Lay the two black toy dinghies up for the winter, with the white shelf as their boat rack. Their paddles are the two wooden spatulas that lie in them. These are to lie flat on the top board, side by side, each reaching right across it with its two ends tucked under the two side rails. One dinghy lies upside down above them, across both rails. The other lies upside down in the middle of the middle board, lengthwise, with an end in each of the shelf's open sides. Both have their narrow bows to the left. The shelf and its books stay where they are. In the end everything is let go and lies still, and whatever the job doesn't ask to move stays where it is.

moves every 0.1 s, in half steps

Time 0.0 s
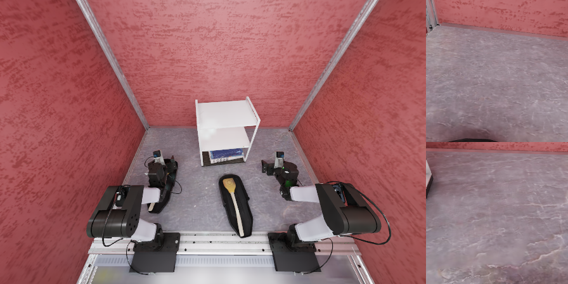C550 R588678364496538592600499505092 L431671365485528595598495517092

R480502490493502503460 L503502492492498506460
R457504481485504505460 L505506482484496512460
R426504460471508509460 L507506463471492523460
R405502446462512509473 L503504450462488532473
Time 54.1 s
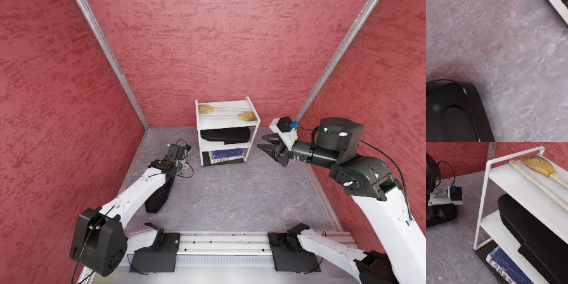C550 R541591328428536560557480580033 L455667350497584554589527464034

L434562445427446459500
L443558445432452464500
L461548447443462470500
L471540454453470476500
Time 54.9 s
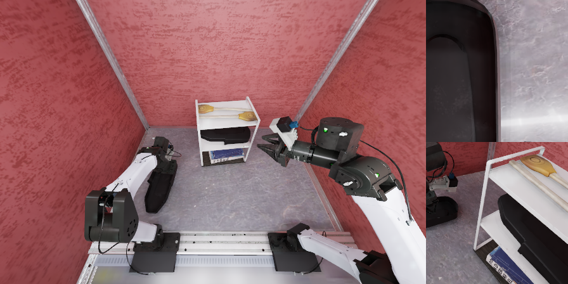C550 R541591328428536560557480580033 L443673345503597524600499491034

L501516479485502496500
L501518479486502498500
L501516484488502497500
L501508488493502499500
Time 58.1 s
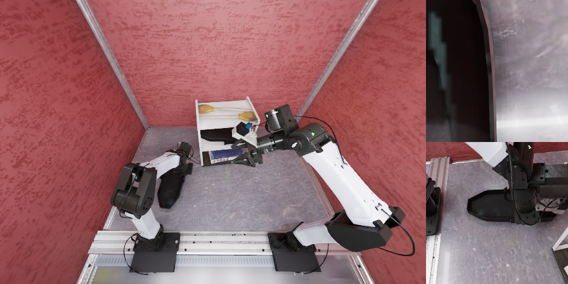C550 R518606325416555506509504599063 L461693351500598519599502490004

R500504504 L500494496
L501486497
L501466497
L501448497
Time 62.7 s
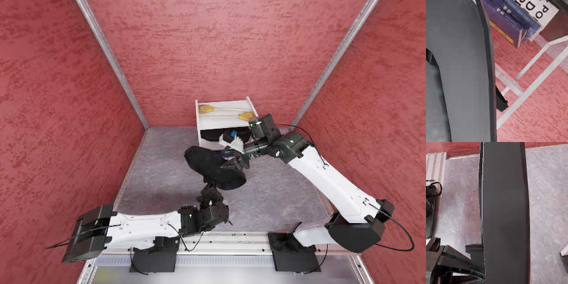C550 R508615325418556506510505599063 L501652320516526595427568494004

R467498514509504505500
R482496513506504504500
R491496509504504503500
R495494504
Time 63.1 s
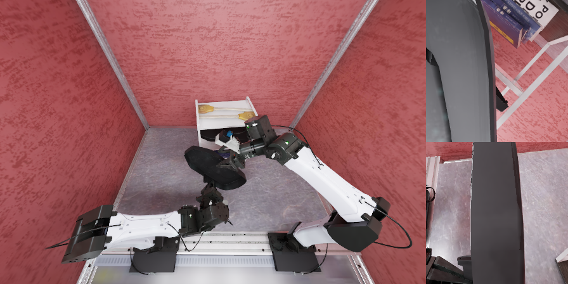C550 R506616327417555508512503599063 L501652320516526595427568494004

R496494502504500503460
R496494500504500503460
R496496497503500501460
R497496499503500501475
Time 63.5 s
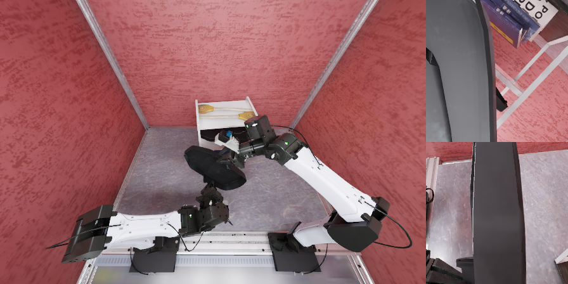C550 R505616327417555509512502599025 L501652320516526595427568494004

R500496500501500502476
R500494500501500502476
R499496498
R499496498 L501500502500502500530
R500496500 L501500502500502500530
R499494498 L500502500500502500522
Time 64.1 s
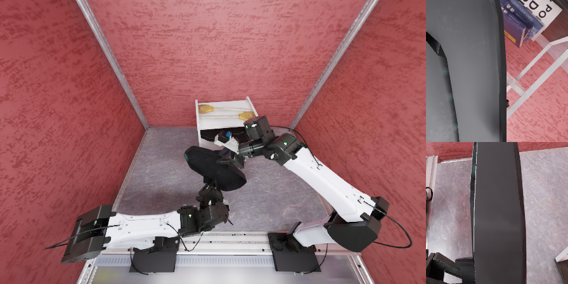C550 R505617327417556509513503599024 L501650320517525595429570494032

R499488498 L500508500
R499488498 L500512500
R499488498 L497512499
R499488498 L497508484
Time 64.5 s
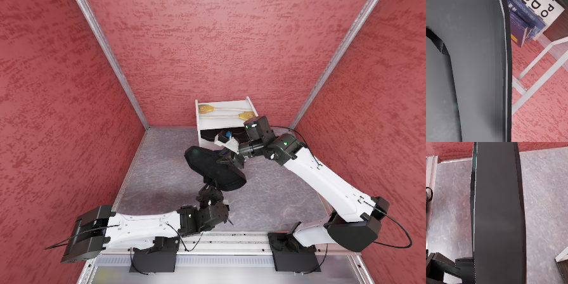C550 R505617327417556509513503599024 L501650320517525595429570495033

R499488498 L494504469
R499488498 L487498451
R499488498 L480486439
R501474488517500498490 L471480434501492502500
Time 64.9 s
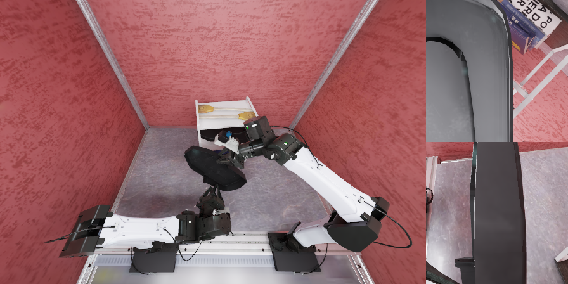C550 R505616327417556509513502599024 L503649311523527594429570497033

R503460479532500493490 L462482434502488504500
R513432463560502487490 L457494461503486507500
R527412454581506483490 L456506488507486510500
R545398454601508478490 L457508507507488510500
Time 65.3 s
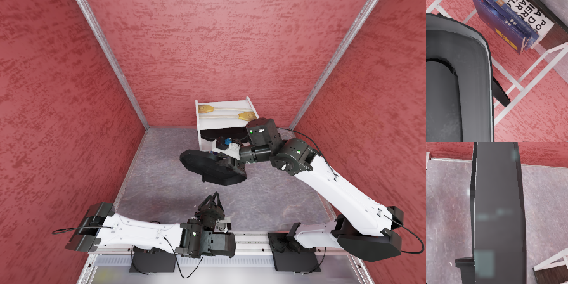C550 R504605318418553521509475597024 L502647303521528593429571495033

R557394462610512474490 L469502508508490507500
R562402486614518470490 L477502507508492507500
R563410505615522467490 L479500508508494507500
R554422538615532463490 L485500505508496507500
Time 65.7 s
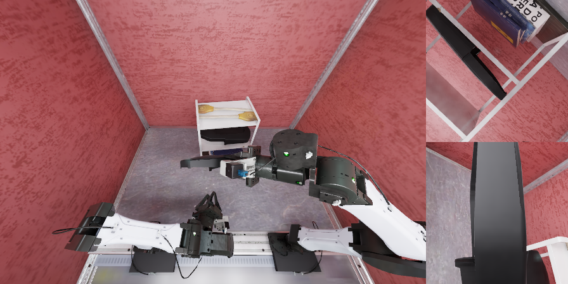C550 R510589309421542546503429570024 L499647304519527594429570494033

R545420561615538463490 L491502504505498506500
R521422599612548466490 L493504503503498505500
R503428627607556469490 L496506502
R488450656593562476490 L498504501
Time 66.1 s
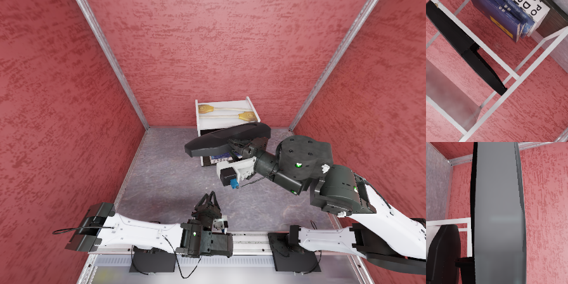C550 R511578318435521573498404526024 L498647304517525595428569495033

R477468673578564482490
R484490683564560489490
R493498679555556498490
R506508661547546506490
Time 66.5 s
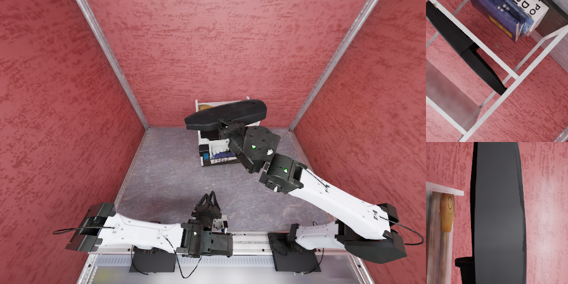C550 R506582345456503590493400500024 L498647304517526595427568495033

R512516645543538511490
R515526619535528512490
R512534599528520511490
R511530570520514508490
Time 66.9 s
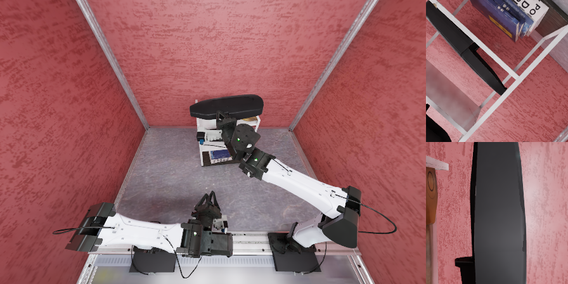C550 R506589364468490594495401488024 L498647304517526595427568495033

R507530552514508506490
R508516530512506506490
R507512519508504503490
R506510513506504499490
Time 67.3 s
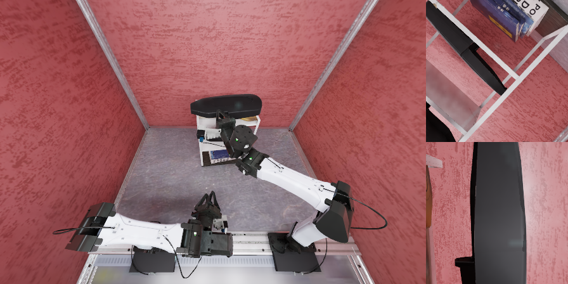C550 R506590368469484594499401483024 L498647304517526595427568495033

R506512513504506498490
R507518514503506496490
R507522514500506496490
R507522514500506496490
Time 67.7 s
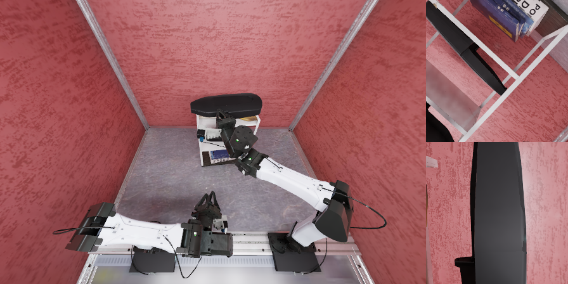C550 R507591369469483594499402482024 L498647304517526595427568495033

R505516511500506496490
R504506505
hold
R504496500
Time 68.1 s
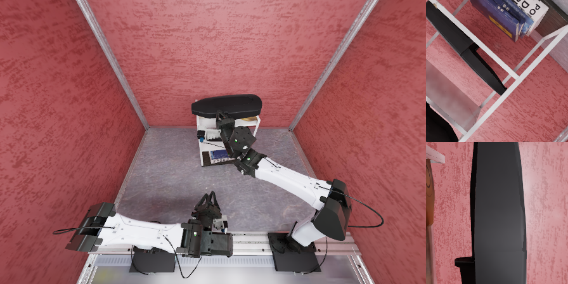C550 R507592370471483594497402482024 L498647304517526595427568495033

hold
hold
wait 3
R501506506
R501512515
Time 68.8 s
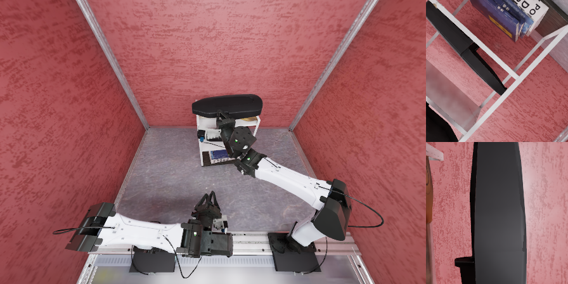C550 R508592370472483594497402481024 L498647304517526595427568495033

R503522525502500499490
R500534533
R495544527
R490544516499496498490
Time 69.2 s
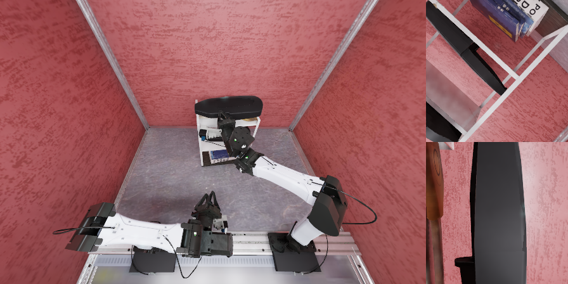C550 R509598375474484595496402482024 L498647304517526595427568495033

R489534505499494498490
R491524500500494500490
R493510499501494502490
R493506499
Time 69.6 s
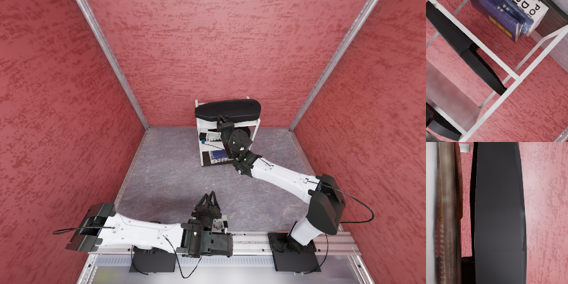C550 R509602375473485595495402483024 L498647304517526595427568495033

R493500499
R493502499
R494504501494494501514
R492506502488494499508
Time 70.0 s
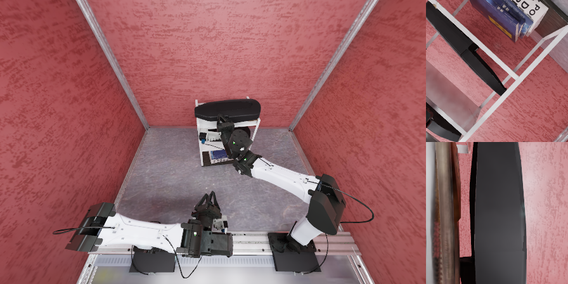C550 R508602375473485595495402483029 L498647304517526595427568494033

R493506503481496498518
R495506503477498498509
R497506504478498500517
R500514500479498497511
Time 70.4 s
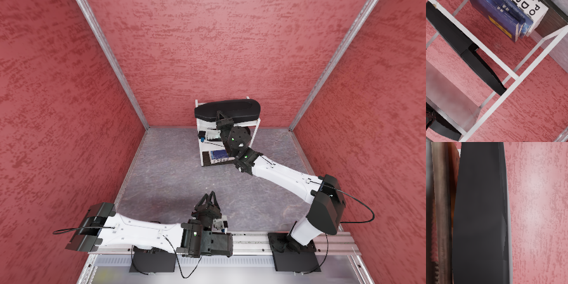C550 R508601375472490595495401488050 L498647304517526595427568494033

R500516500483498497506
R502512499488498497500
R504510489491500500500
R503514483491500500500
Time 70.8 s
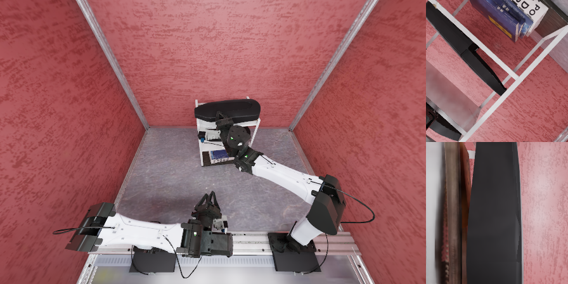C550 R508602375472493596495401491053 L498647304517526595427568494033

R506518475491500500500
R508522470493500499500
R507522459493500499500
R504520449495500498500
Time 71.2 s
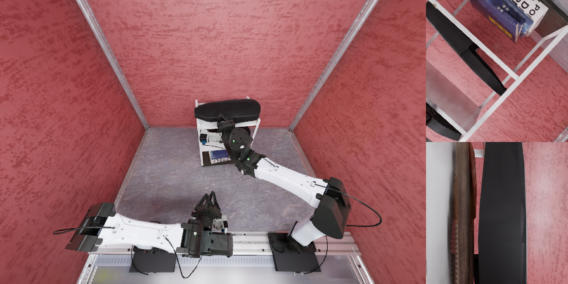C550 R509604372471494596495400492053 L498647304517526595427568494033

R512518428
R522514412
R521508432
R516498464
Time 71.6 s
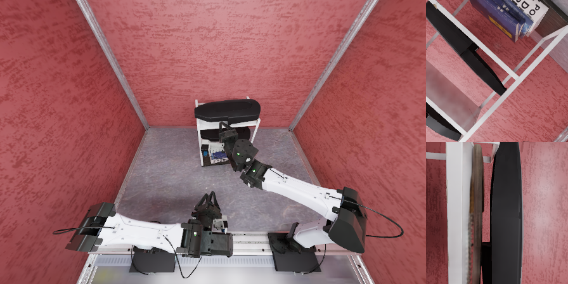C550 R510604361469494595495400492053 L498647304517526595427568494033

R511502490
R505516497495504498500
R505516497495504498500
R503516496495502498500
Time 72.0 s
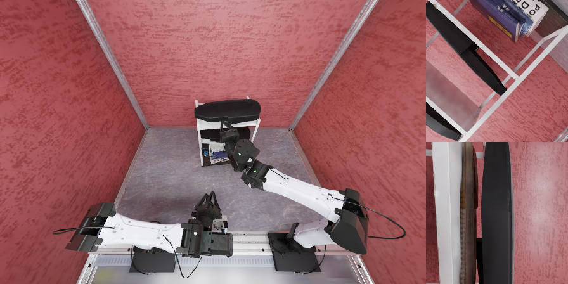C550 R511604360471494595496400492053 L498647304517526595427568494033

R503516496
R500514496
R500508496
R500502496
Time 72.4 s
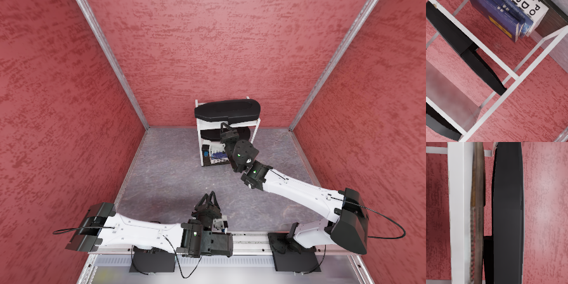C550 R511606360472496596495400494053 L498647304517526595427568494033

hold
hold
hold
hold
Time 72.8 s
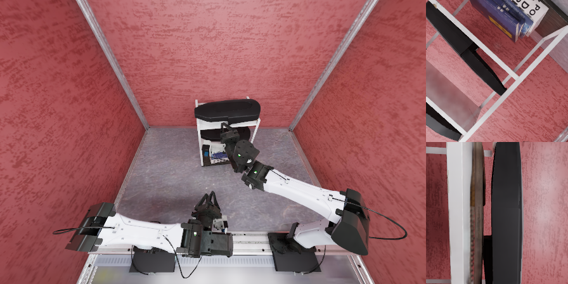C550 R512605360472496596495400494053 L498647304517526595427568494033

hold
hold
hold
hold
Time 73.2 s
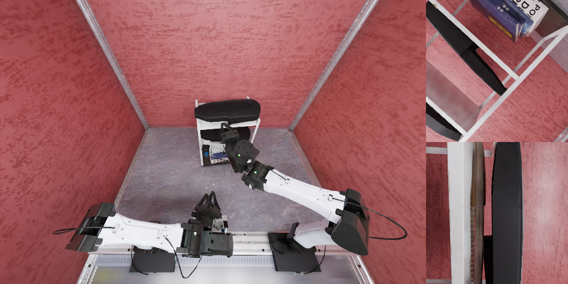C550 R512605360472496596495400494053 L498647304517526595427568494033

hold
hold
hold
hold
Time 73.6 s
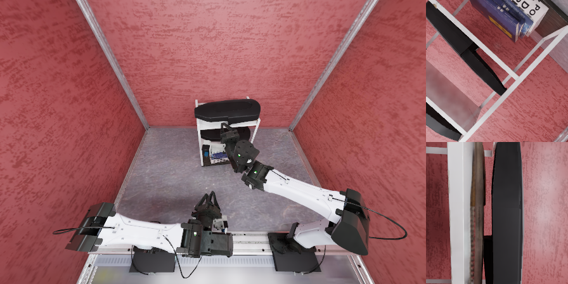C550 R512605360472496596495400494053 L498647304517526595427568494033

hold
hold
hold
hold
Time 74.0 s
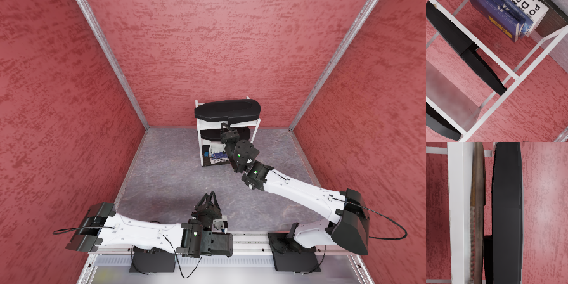C550 R512605360472496596495400494053 L498647304517526595427568494033

done
